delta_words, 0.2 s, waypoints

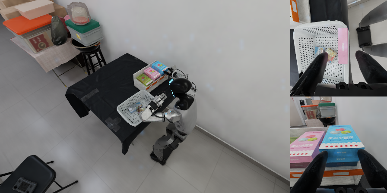R 228 998 1148, -67 14 73, 73 2 68, 56. L 95 975 696, 4 90 43, 64 30 -70, 57. Camera 1172, 0 78 62, 100 0 0

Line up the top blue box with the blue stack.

R left 8 down 1 away 6 tipright 1 open 1 L down 3 near 1 tipnear 1 cw 1 tipleft 1
